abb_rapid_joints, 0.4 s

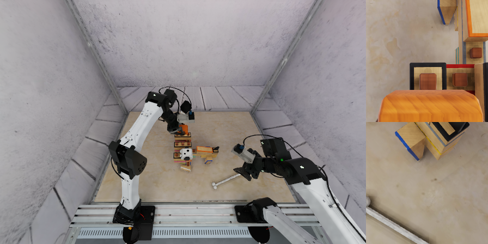R joints 11 49 55 -67 -19 -39, 187 -215 210, 39 38 -84, 79 -60 9, 83. L joints -23 117 129 -89 27 64, 357 68 256, 0 -50 -87, -100 -1 0, 58. Camera -43 62 784, 65 0 -76, 0 -100 0
T_ROB_R: MoveAbsJ [10.8,49.2,54.8,-66.6,-18.6,-39.3], vmax, fine, tool0;
T_ROB_R: g_MoveTo 83.2;
T_ROB_L: MoveAbsJ [-23.1,117.2,129.5,-88.9,27.5,63.5], vmax, fine, tool0;
T_ROB_L: g_MoveTo 57.8;

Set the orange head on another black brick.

T_ROB_R: g_MoveTo 84.0;
T_ROB_L: MoveAbsJ [-24.6,117.5,128.4,-86.6,26.9,61.8], vmax, fine, tool0;
T_ROB_L: g_MoveTo 16.9;
